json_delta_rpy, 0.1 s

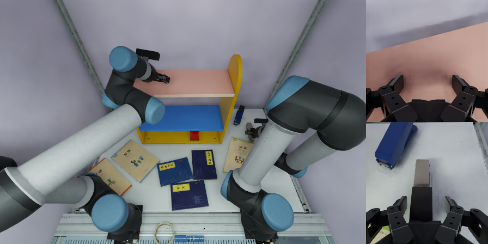R 487 -412 42, 58 -3 -81, -4 -100 0, 62. L 519 152 432, 65 -23 -73, -34 -94 0, 78. Camera -133 32 898, 64 1 -77, 0 -100 -1

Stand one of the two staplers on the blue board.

{"right": {"position": {"x": 1.0, "y": 0.0, "z": -1.3}, "grip": 0.72}, "left": {"position": {"x": 0.0, "y": 0.0, "z": -0.4}}}
